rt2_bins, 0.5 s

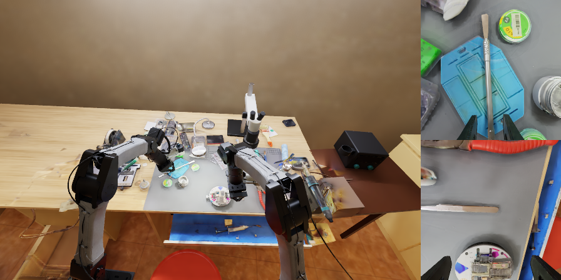R 356 -140 70, -1 -15 -99, -98 -18 4, 85. L 468 171 38, 20 -39 -90, -82 -56 6, 29. Camera -73 -43 798, 70 4 -71, 9 -100 3

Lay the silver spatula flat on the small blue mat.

0 128 128 128 128 128 128 18 127 128 127 128 129 128 172
